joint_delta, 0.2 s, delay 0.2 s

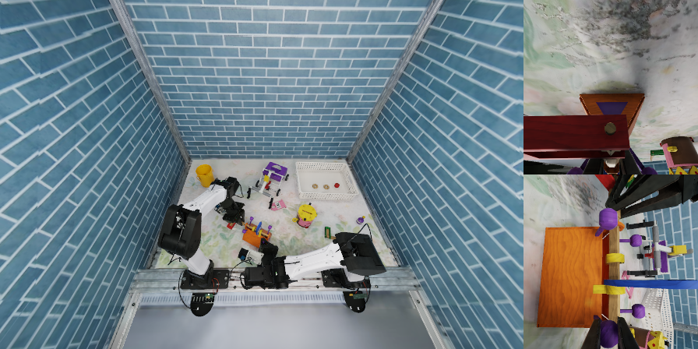R joints 93 105 61 -29 62 1, 127 56 97, 86 19 -46, 50 -26 83, 17. L joints -18 93 64 -65 23 -79, 225 161 88, -18 -36 -92, 89 -46 0, 15. Camera -138 74 864, 65 -1 -76, -1 -100 1

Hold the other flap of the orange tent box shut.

R500500501497499503487 L469490488518507460485
